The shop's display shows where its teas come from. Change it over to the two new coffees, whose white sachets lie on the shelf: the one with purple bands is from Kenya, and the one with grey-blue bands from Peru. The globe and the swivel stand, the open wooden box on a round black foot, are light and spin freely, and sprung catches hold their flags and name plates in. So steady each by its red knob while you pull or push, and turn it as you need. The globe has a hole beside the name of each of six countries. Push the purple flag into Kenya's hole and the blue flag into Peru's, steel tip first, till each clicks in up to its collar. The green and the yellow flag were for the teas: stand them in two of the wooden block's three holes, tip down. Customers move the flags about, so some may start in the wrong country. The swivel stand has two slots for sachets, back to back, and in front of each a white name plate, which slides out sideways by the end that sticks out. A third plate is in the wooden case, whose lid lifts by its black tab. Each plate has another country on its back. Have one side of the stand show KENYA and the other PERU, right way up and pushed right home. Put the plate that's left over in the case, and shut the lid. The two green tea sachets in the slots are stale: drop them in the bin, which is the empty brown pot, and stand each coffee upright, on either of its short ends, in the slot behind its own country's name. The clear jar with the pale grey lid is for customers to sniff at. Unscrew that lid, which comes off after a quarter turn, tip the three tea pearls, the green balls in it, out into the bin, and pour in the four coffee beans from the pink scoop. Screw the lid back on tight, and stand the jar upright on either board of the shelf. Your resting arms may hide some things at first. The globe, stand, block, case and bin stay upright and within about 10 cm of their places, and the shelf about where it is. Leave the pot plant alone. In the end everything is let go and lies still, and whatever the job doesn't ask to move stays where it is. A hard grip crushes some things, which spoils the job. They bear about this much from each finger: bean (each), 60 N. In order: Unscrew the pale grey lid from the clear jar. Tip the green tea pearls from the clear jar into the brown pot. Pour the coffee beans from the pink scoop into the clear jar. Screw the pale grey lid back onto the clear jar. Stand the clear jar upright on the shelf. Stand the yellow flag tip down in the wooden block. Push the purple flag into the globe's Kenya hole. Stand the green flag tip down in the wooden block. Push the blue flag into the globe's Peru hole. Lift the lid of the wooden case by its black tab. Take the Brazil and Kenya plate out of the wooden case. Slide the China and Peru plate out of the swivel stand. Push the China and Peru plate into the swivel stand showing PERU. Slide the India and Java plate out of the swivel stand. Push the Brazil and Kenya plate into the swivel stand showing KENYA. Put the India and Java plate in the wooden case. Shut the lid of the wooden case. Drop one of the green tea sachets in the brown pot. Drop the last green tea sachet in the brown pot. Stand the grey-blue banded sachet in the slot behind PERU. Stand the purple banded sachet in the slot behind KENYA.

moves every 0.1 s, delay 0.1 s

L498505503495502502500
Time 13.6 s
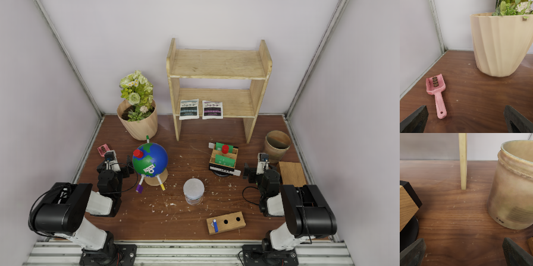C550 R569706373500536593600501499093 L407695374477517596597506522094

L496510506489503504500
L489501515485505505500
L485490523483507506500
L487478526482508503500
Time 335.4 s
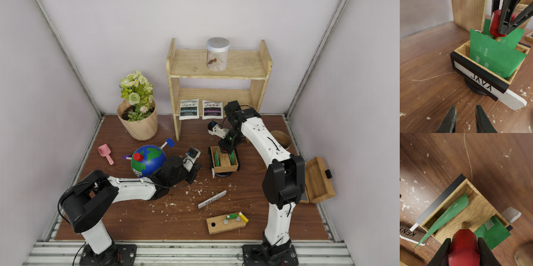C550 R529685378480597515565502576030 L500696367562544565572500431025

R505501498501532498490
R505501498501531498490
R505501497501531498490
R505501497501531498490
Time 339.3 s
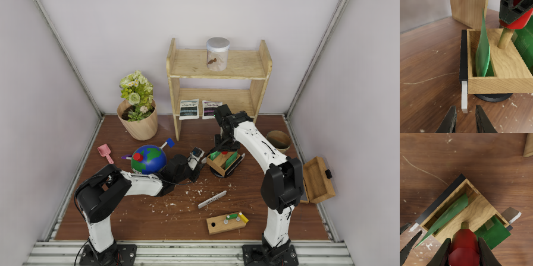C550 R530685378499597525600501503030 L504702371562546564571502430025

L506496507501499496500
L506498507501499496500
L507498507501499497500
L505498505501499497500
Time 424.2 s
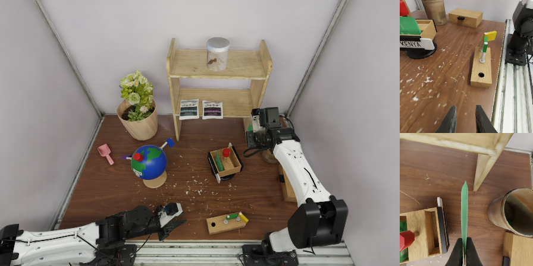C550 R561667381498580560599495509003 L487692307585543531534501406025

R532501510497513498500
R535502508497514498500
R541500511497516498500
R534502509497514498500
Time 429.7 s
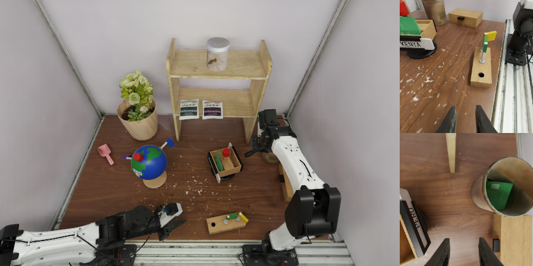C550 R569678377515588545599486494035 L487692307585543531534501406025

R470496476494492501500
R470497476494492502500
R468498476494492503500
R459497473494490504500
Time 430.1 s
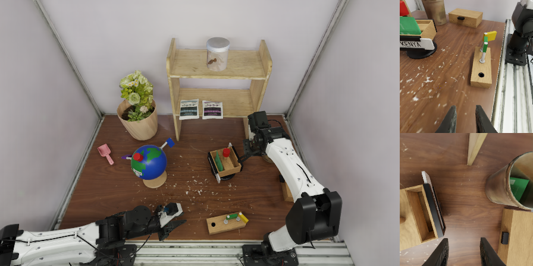C550 R559677371510590543599487504037 L487692307585543531534501406025

R467497477495491504500
R467498478495492505500
R465499479495492506500
R457500477495491507500
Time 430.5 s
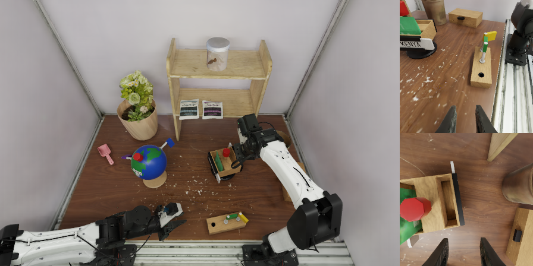C550 R548676366503591541598491515037 L487692307585543531534501406025

R465500480496492506500
R470503484496494505500
R475506487496496504500
R475509488496496504500
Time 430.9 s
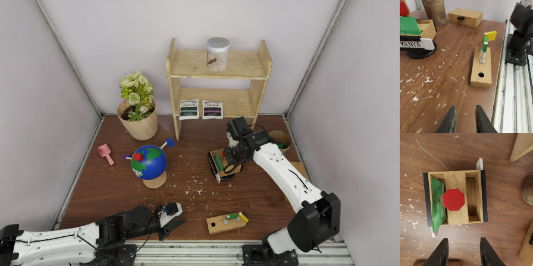C550 R537677362494592539597496523037 L487692307585543531534501406025

R477510489496496503500
R480510492496497503500
R483509494497498502500
R487509496497499501500
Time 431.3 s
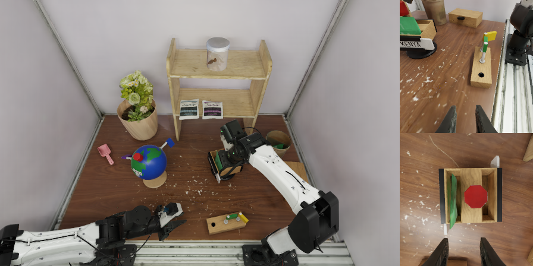C550 R531678360490592538596499527037 L487692307585543531534501406025

R490511496496499500500
R492513497496499499500
R492515496495498499500
R492517496495498499500
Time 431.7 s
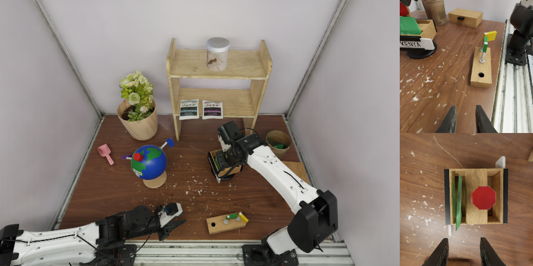C550 R529679359489592538596500528037 L487692307585543531534501406025

R493516496495498499500
R494513496496498499500
R494510497497498499500
R494508497497498499500
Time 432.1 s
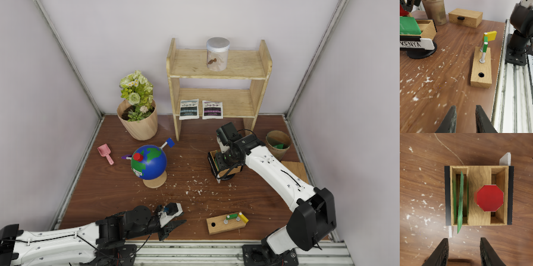C550 R528681359490593536596499528037 L487692307585543531534501406025

R495507497497499499500
R496508496497499499500
R496507497497499499500
R497506497497499499500
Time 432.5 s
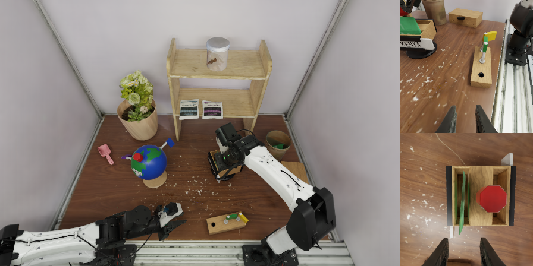C550 R527682359490593536596499529037 L487692307585543531534501406025

R499505498
R500502498
R500500498
R500500498
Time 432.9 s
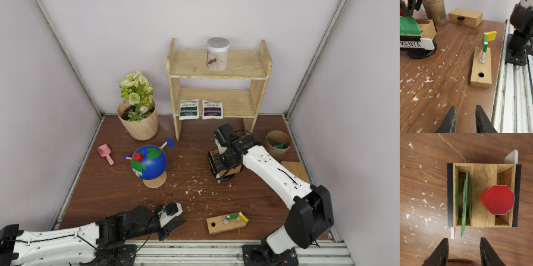C550 R527683359490593534595499530037 L487692307585543531534501406025

R500500498
hold
hold
hold
hold
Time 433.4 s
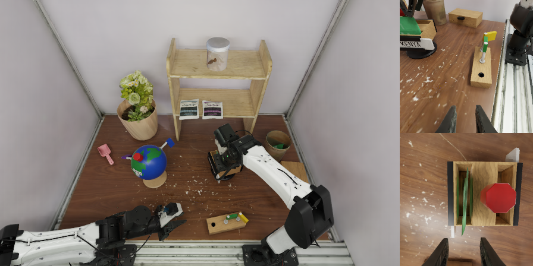C550 R527683358490594533595499530037 L487692307585543531534501406025

hold
R499504505501500501500
R497509510502501502500
R496519513
R496527514
R498527512500501500500
R499522510
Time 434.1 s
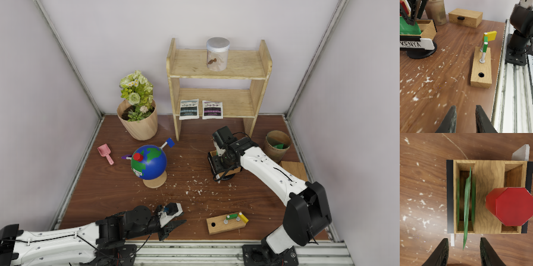C550 R526689359490594532595500530037 L487692307585543531534501406025

R499511509
R500505507
R500501506
R500501505
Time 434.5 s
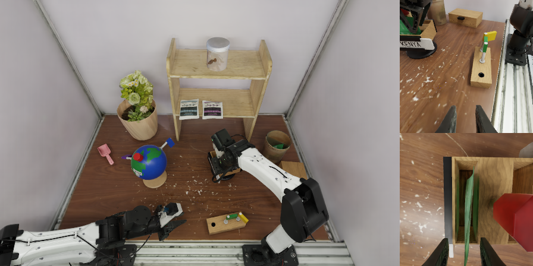C550 R525693360490594532595500530037 L487692307585543531534501406025

R501502504
R501502503
R502501503500500500495
R502501502500500500495
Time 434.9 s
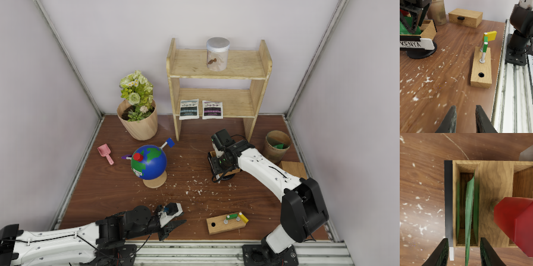C550 R525693361489594533595500530036 L487692307585543531534501406025

R501501501500500500490
R500500500500500500490
R500500500499500500490
R500500499499500500490
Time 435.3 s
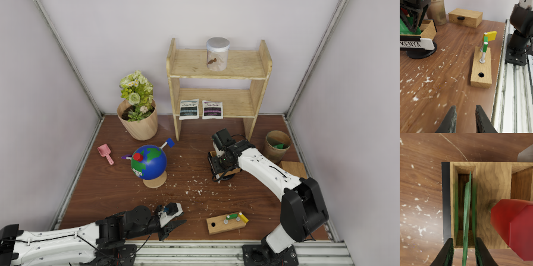C550 R525694362489594534596500529024 L487692307585543531534501406025

R500500499499500500490
R500499500500500500491
R501499500500500499493
R501499500500500499494
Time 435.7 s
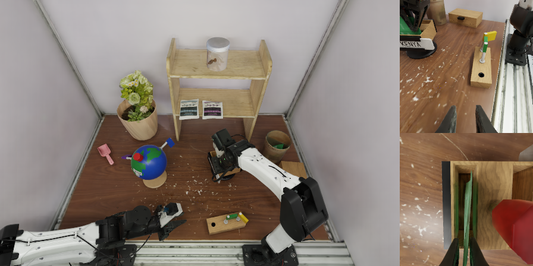C550 R525694362489594533596501529010 L487692307585543531534501406025

R501499500500500499495
R500499500500500500495
hold
hold
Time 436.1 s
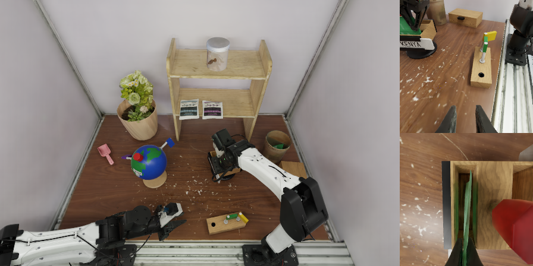C550 R525694361489594533596501529003 L487692307585543531534501406025

hold
hold
R500499500500500500505
R502495498499500499500
R503492496498500499500
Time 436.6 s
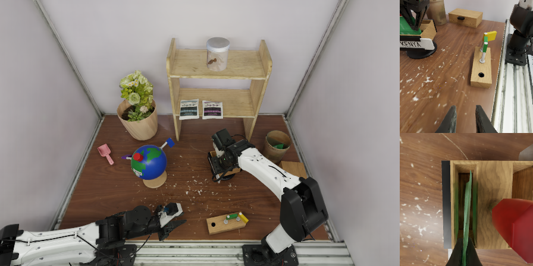C550 R525694361490594533596500529002 L487692307585543531534501406025

R503482495
R503474495498500499500
R502466496
R502461498
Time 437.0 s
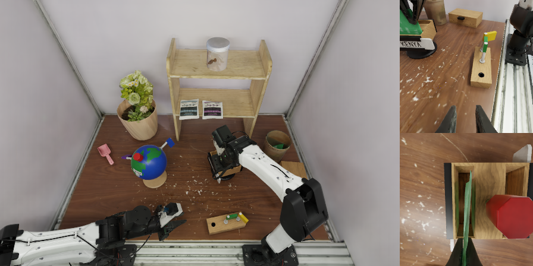C550 R526688361490594532596500529002 L487692307585543531534501406025

R501469499500500500500
R500479500500500500500
R501493498
R501498499
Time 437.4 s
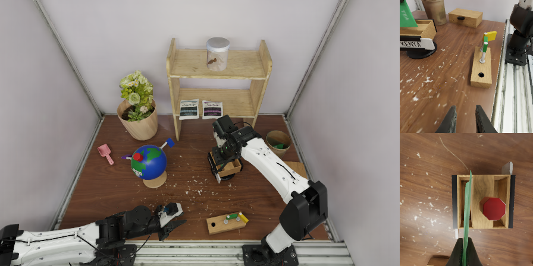C550 R525677362489594533596501529002 L487692307585543531534501406025

hold
hold
hold
R499499502
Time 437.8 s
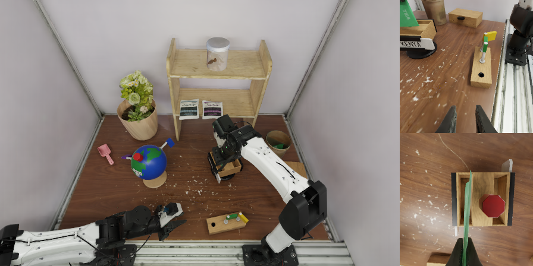C550 R525677361490594532596501529002 L487692307585543531534501406025

R499499502
R499499502
R499499502
R499499502
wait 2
R498492499502499500500
R497485497
R497465497507500501500
R499450497510501501500
R517446504512506497500
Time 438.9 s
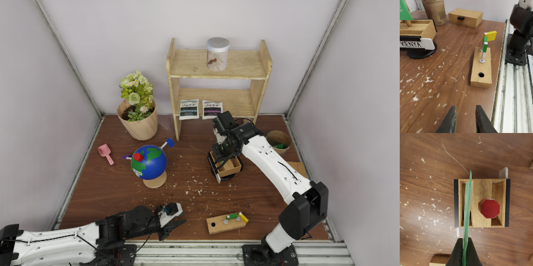C550 R524671363488592536596501529002 L487692307585543531534501406025

R534447511514511493500
R547466513509515492500
R554483514504516493500
R552495512500516494500
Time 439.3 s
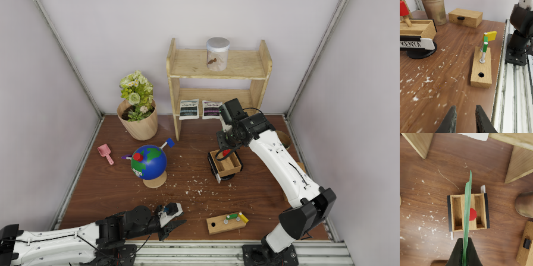C550 R531656368493587549598496521002 L487692307585543531534501406025

R548501511498514497500
R543504512497513499500
R543508513495512500500
R541510512495512502500
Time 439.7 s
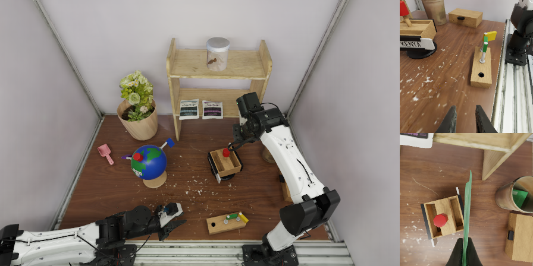C550 R547655374504587549600494503002 L487692307585543531534501406025

R539510510495511504500
R537509509495511506500
R524506506496507505500
R523507506496507506500
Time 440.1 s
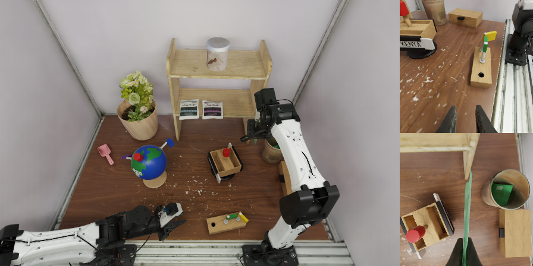C550 R562657379508589545599497488002 L487692307585543531534501406025

R526509505496508506500
R533510507496511507500
R527509504496509506500
R525509504496509506500
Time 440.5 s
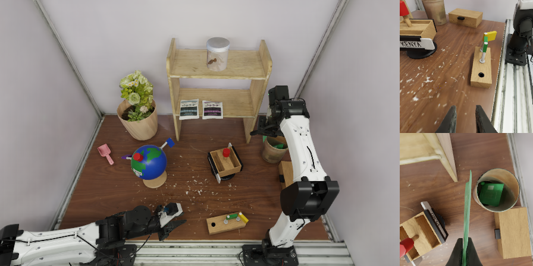C550 R573660382509590542597501477002 L487692307585543531534501406025

R526509504497510507500
R532510506497512508500
R527510503497511507500
R522510503497509506500
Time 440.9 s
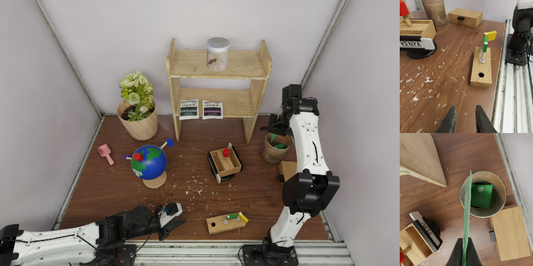C550 R584662385509592539594506466002 L487692307585543531534501406025

R516509502497508506500
R516508503498508506500
R516509501498507505500
R514509500497506505500
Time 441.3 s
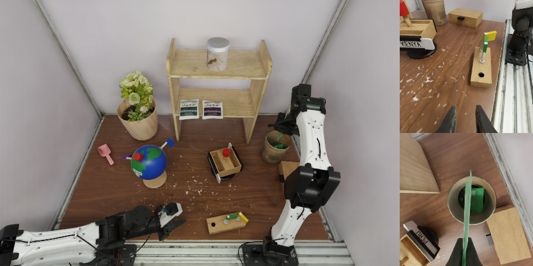C550 R592664387508592537590509458002 L487692307585543531534501406025

R509507500498505504500
R503505500498503503500
R501506498498503503500
R502506499498503503500
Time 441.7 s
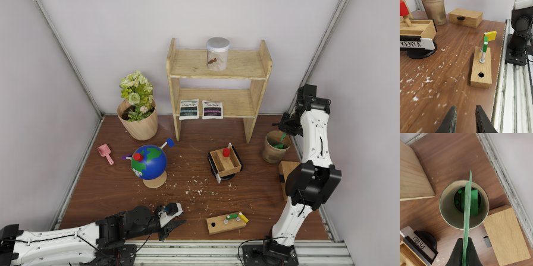C550 R596666387508593536588510454002 L487692307585543531534501406025

R504508499498503503500
R505508499497503503500
R504508499497503502500
R501506499498502502500
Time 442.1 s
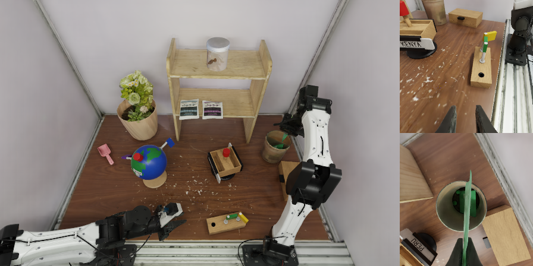C550 R598667388508593535587511452002 L487692307585543531534501406025

R499505498498502502500
R499504497
R499504497
R498504497
R498504497
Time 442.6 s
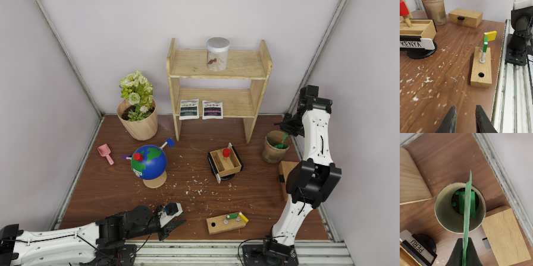C550 R598667388508593535587511452002 L487692307585543531534501406025

R498504497
R498504497
R498503498
R499503498
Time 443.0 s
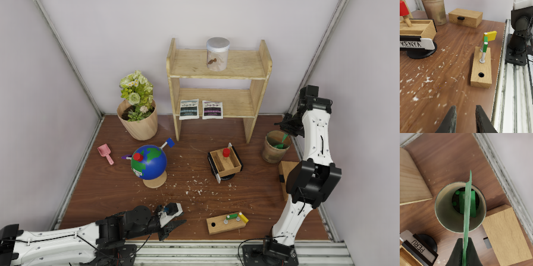C550 R598668388508594535586511450002 L487692307585543531534501406025

R499503498
R499502499
R500502500
hold
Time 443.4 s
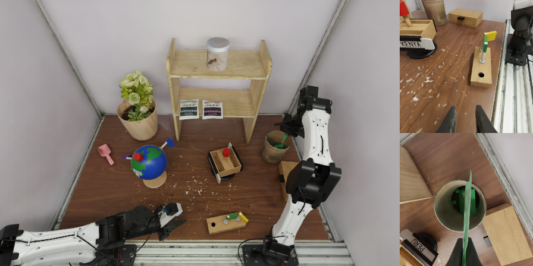C550 R598668387507594533586511450002 L487692307585543531534501406025

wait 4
R494502506502500500500
R487505511
R483513516504500499500
R480517520505499498500
R485522516505499498500
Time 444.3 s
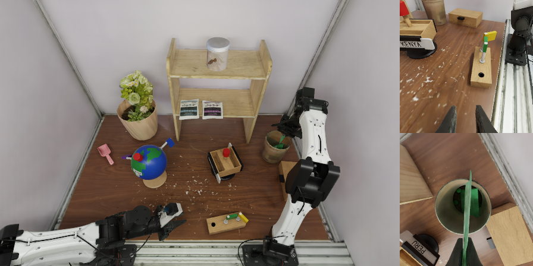C550 R595673389506595532586512450002 L487692307585543531534501406025

R493515513507500498500
R500509510508501497500
R502500509509500497500
R502490508509500497500
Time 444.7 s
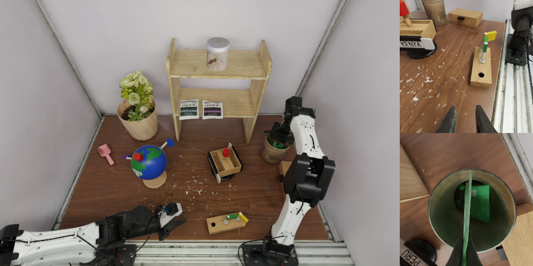C550 R592685390504596529586511450002 L487692307585543531534501406025

R501486506508500497500
R500486504507500497500
R500489500505500497500
R499491499505500498500
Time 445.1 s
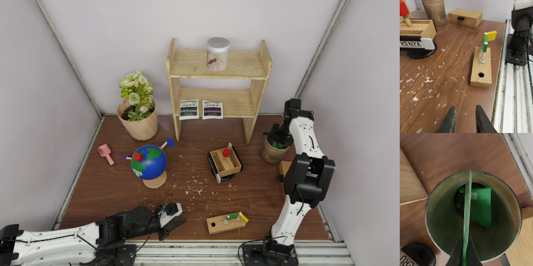C550 R592687391505595531586512451002 L487692307585543531534501406025

R499491499504500498500
R499490499504500498500
R500487501505500498500
R500486501505500498500
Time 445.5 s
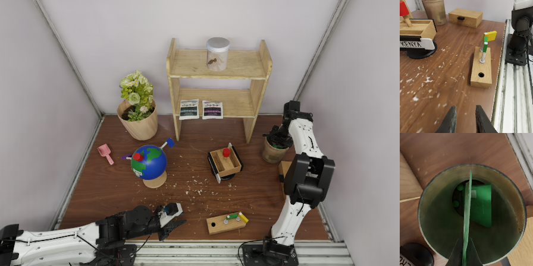C550 R592690389504596529586511450002 L487692307585543531534501406025

R500485502505500497500
R500484502506500497500
R500484502506500497500
R500484502505500498500
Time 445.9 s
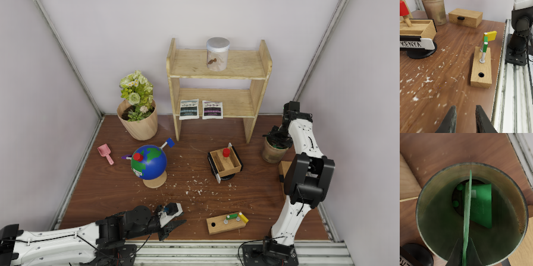C550 R592690389504596529586511450002 L487692307585543531534501406025

R500484502505500498500
R500490503503500498500
R500494503
R500498502
